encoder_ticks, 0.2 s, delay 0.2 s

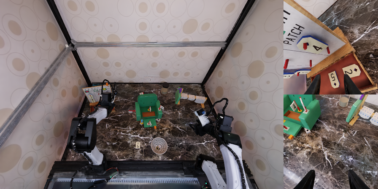R joints -17 42 41 -50 -30 -33, 222 -281 177, 66 34 -67, 47 -88 1, 55. L joints -4 96 53 1 -17 33, 445 328 106, 73 25 -63, -22 -79 -57, 41. Camera -123 63 884, 64 -1 -77, -1 -100 1
1859,2525,2515,1479,1711,1670,55,2003,3140,2654,2061,1856,2424,41

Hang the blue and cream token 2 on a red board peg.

1859,2525,2515,1479,1711,1670,55,1983,3257,2886,1626,1808,2684,42
